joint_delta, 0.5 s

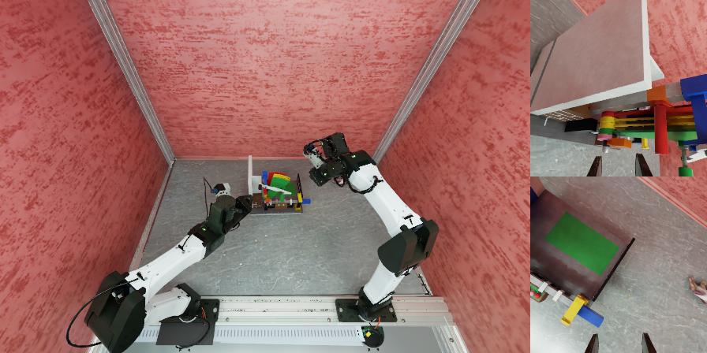R joints 21 101 105 -60 0 -17, 416 -146 258, 52 20 -83, 57 -80 16, 32. L joints -33 66 39 6 -4 -62, 328 109 214, 82 -43 -38, 6 -59 80, 23. Camera -126 56 892, 64 -1 -77, 0 -100 1

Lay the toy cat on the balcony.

R407599564508412296508 L500500500498501500501
